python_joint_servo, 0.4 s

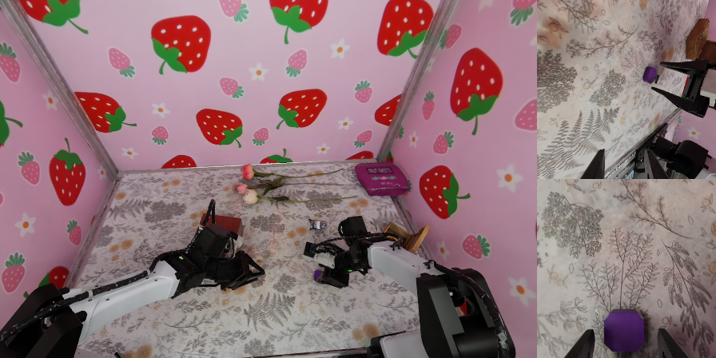R joints 5 83 38 -33 -26 -60, 244 -207 34, 16 46 -87, 93 -36 -2, 51. L joints -43 87 47 -9 29 -61, 223 -9 105, 9 -75 -65, 10 -65 76, 31. Camera -75 -23 810, 68 -5 -73, -7 -100 0
right.servo_j([0.096, 1.444, 0.668, -0.569, -0.456, -1.052])
right.gripper.move(0.051)
left.servo_j([-0.744, 1.523, 0.822, -0.158, 0.510, -1.072])
left.gripper.move(0.031)

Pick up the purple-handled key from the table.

right.servo_j([0.092, 1.465, 0.626, -0.503, -0.456, -1.054])
right.gripper.move(0.050)
left.servo_j([-0.744, 1.523, 0.822, -0.158, 0.510, -1.071])
left.gripper.move(0.030)
